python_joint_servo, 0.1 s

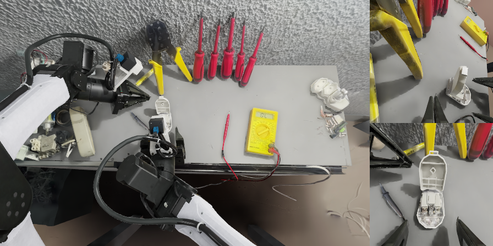R joints 61 135 90 -3 43 35, 368 120 31, 83 10 -55, 14 -99 3, 61. L joints 2 134 96 -43 57 48, 463 182 44, 11 -83 -54, -81 -39 44, 0. Camera 259 38 622, 23 5 -97, 7 -100 -3
right.servo_j([1.061, 2.359, 1.566, -0.059, 0.753, 0.612])
right.gripper.move(0.061)
left.servo_j([0.027, 2.342, 1.668, -0.747, 0.995, 0.838])
left.gripper.move(0.000)

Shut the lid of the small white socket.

right.servo_j([1.053, 2.412, 1.631, -0.074, 0.784, 0.652])
right.gripper.move(0.062)
